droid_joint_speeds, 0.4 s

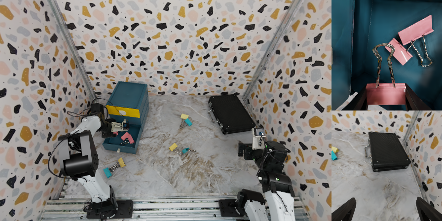R joints -13 27 32 -32 -4 -12, 233 -346 210, 88 -14 -46, -7 -98 16, 89. L joints 12 100 67 -38 15 98, 385 342 76, 37 -20 -91, -93 -8 -36, 49. Camera -147 76 874, 66 -3 -75, -1 -100 3

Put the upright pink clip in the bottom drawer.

[0.00, 0.00, 0.00, 0.00, 0.00, 0.00, 0.00, 0.00, 0.04, -0.04, 0.04, -0.01, -0.01, 0.32]
